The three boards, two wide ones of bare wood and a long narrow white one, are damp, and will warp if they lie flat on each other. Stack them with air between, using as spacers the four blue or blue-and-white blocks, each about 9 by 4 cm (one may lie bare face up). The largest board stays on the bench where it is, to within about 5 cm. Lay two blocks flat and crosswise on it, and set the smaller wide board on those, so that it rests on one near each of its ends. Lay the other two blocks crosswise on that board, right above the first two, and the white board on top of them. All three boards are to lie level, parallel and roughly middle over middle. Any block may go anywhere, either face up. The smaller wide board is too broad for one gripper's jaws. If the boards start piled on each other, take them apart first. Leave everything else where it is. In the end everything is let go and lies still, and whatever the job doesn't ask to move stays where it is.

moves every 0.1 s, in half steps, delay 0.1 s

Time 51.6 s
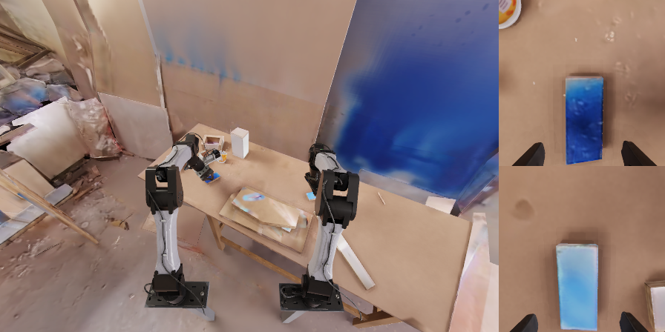C548 R577696391523597505523500403065 L448697417529593521561499421062

R496504499 L505496497
R496502501 L505496497
L505496497
L505496497
L503496497
L502496498
L502496498
L502496498
L503496497
L502496498
L502496498
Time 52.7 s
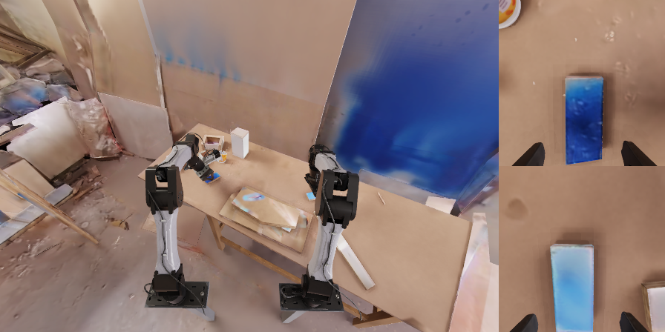C548 R578697390524597504523499403065 L448697417529593521561499421062

L502494500
L502494500
R501514504 L505508503
R502526508 L507520505
R502534510 L510528506
R501526512 L508524508
R501520514 L510524516
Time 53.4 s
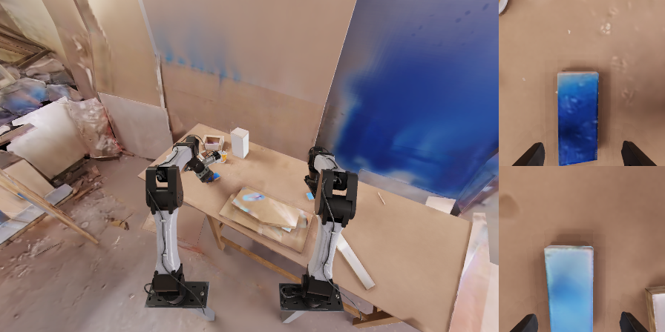C548 R577701390523597503523497403065 L448699416529594519561497421062

R501514516506498501500 L510526518504502499500
R501518514506498501500 L512530518
R503520512 L514536515
R503522512 L514542515
R503520514 L513548513
